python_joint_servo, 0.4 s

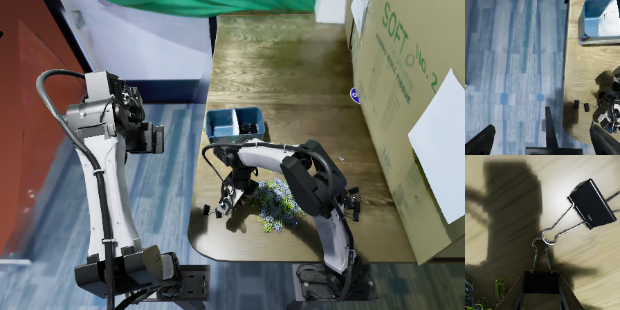R joints 42 122 85 -57 -7 -107, 263 37 15, -14 6 -99, 51 86 -2, 32. L joints 13 76 99 -85 5 11, 267 280 321, 48 3 -88, 3 -100 -2, 92. Camera -149 42 866, 57 2 -82, 0 -100 -2
right.servo_j([0.736, 2.121, 1.482, -1.002, -0.128, -1.867])
right.gripper.move(0.032)
left.servo_j([0.235, 1.328, 1.724, -1.486, 0.094, 0.192])
left.gripper.move(0.092)

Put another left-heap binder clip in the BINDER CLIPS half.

right.servo_j([0.711, 1.920, 1.541, -1.006, -0.113, -1.826])
right.gripper.move(0.016)
